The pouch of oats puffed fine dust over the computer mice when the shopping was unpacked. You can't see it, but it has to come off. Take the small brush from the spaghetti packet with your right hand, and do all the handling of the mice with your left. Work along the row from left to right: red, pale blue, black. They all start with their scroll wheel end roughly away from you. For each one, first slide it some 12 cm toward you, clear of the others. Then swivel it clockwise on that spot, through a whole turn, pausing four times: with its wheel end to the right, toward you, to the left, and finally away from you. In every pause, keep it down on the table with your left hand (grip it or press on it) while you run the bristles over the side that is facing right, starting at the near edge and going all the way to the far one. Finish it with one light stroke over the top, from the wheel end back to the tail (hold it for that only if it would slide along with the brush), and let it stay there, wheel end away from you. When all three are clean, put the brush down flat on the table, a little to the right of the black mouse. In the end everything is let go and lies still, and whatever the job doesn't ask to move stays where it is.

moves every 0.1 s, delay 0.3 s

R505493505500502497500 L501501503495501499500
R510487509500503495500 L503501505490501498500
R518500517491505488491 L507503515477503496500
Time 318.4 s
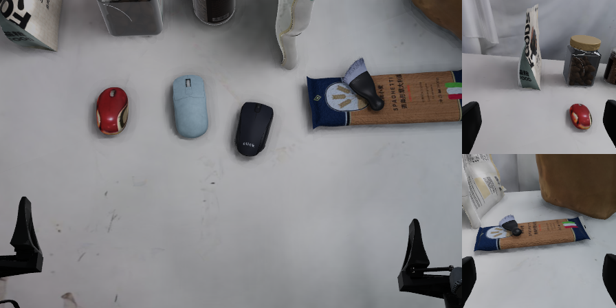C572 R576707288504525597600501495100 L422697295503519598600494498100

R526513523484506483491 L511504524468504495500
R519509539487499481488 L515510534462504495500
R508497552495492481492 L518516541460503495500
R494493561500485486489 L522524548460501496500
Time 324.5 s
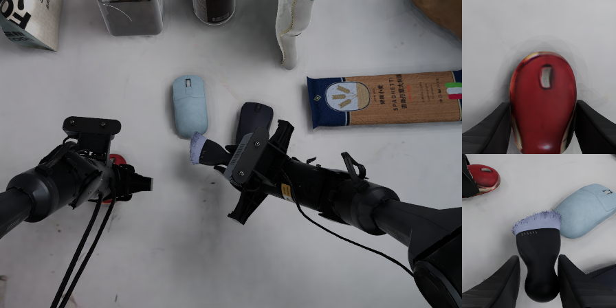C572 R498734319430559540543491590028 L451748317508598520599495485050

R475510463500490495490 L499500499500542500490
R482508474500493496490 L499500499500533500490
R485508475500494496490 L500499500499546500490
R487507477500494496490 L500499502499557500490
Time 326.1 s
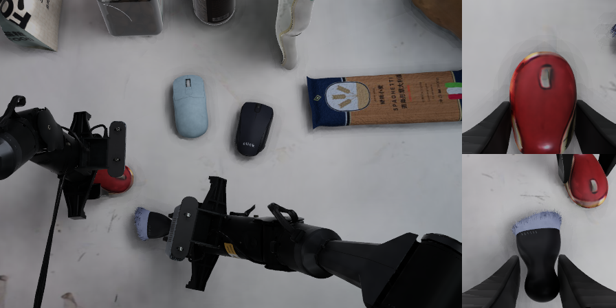C572 R480739297428565522519488597028 L450748317521598496501496400049

L502503498
L502503498
L502503497
L502503497
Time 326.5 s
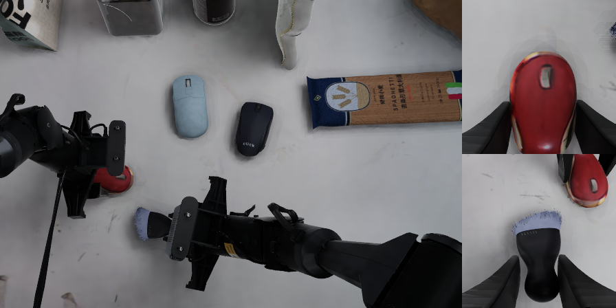C572 R480739297428565522519488597028 L450748317521598495501495400049

L502503497
L502503498
L502503498
R495501509 L503502498
R491503519 L502503498
R488503526 L502503498
R489503530 L502503497
R492502524 L502503497
R496501518 L502503498
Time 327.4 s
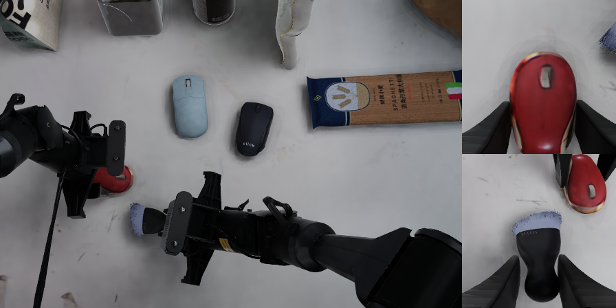C572 R477740300427565522518488598028 L450748317521598495500495400049

R501501514 L502502498
R504501513 L502502498
R505500516 L503503497
R504499518 L503503498
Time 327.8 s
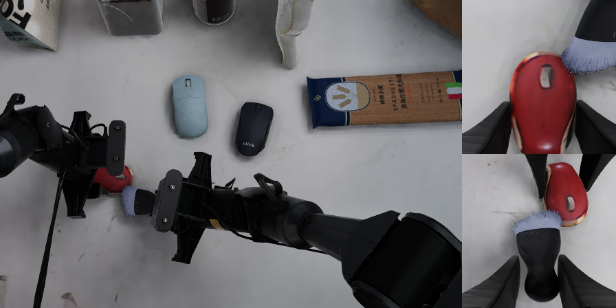C572 R474740307427565522518488598028 L450748317521598495500495400049

R501498522 L502502498
R499497526500503501490 L502502498
R498496530500504502490 L502503497
R497495533500505502490 L503503495
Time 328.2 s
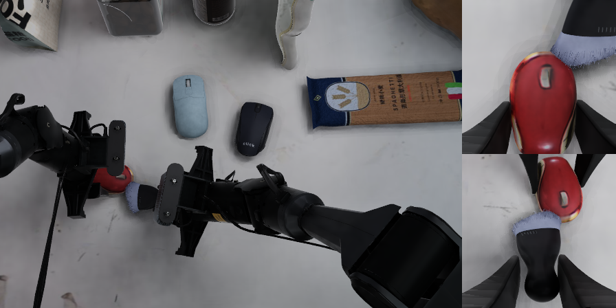C572 R475741309428566520516488598028 L450748317521598495501495400049

R495493533500505502490 L505502492497502500490
R493493533500504502490 L506503488496503500490
R491493529501503502490 L507503487496504500490
R489494522 L507502488496504500490
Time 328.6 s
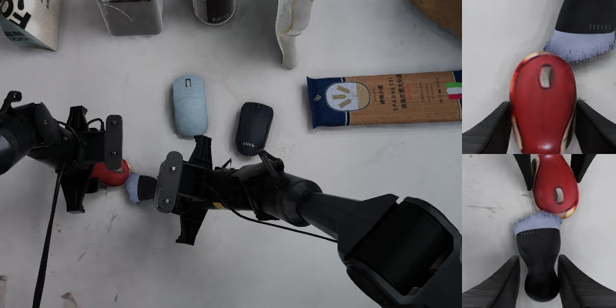C572 R475742314428567519515488598028 L448748320521598498503498400049

R490497514 L507502488496504500490
R489499511 L507503487496504500490
R497501512 L506501489496504500490
R506501514 L505499490496504500490
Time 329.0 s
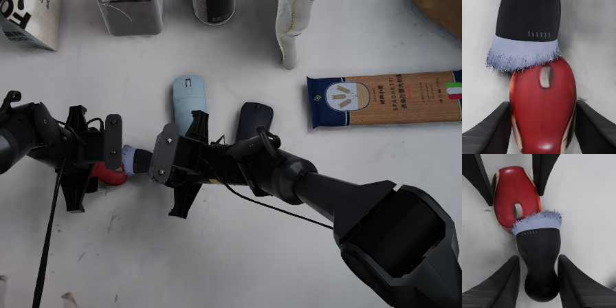C572 R472740324428565523520488597028 L448748320521598498503498400049

R515498504 L505499490496503500490
R520492494 L504499491496503500490
R522487475 L503499492497502500514
R522482462 L502498492497502500511
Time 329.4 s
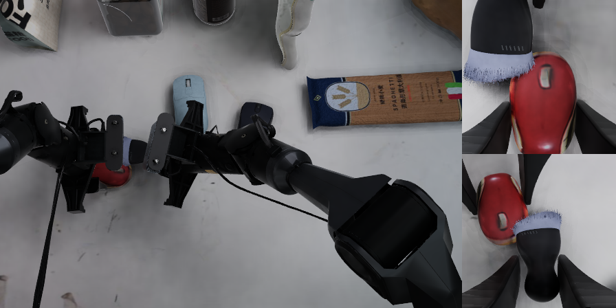C572 R471741328428565523519487597028 L449748320521598498502497400049

R518482454 L502488493497502500525
R513485450 L500477495498501500518
R507489450 L500468499500500500509
R504493451 L499463503
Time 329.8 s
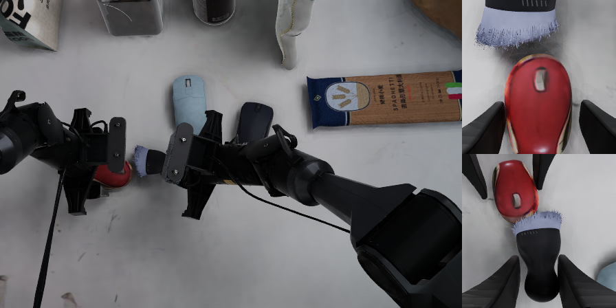C572 R479738320428566522520489597028 L450748318522597495501494400064

R498499462 L499473502502487502500
R493503473 L499484501501475503500
R495502486 L500492500500455505500
R499501494 L500496500500440506500
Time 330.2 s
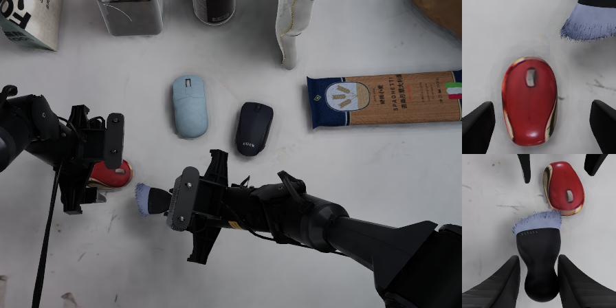C572 R480734304428565522519489598028 L450741317522597493501492400077

R503502497 L500497503500430506500
R504502498 L500497504500427506500
R504502498 L500496505500426505500
R504502498 L500496505499425504500
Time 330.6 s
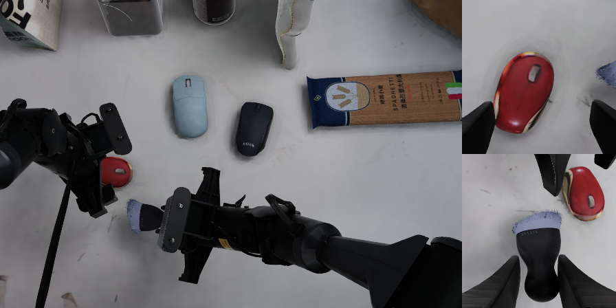C572 R477734299427565522519488597028 L451739315518598498549490413077

R503501498 L500496507499424503500
L500496507498424502500
L499498505497425500500
R499498500 L499498504497426499500
